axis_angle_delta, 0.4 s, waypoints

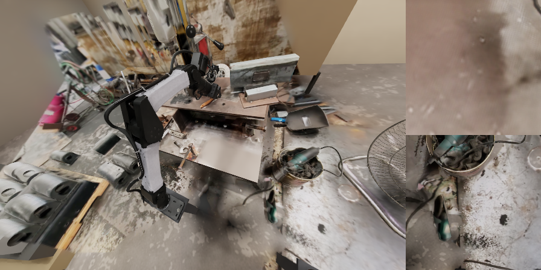R 277 -357 300, 46 -1 -89, 1 -100 1, 92. L 560 252 187, 62 -15 -77, -23 -97 0, 58. Camera 53 3 549, 49 41 -77, 42 -88 -21

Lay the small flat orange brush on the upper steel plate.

right position: 0.0 0.0 0.0; rotation: 0.36 -0.92 -0.13 0.1
left position: -6.2 2.4 3.5; rotation: -0.05 0.05 1.00 17.2; gripper: 6.5
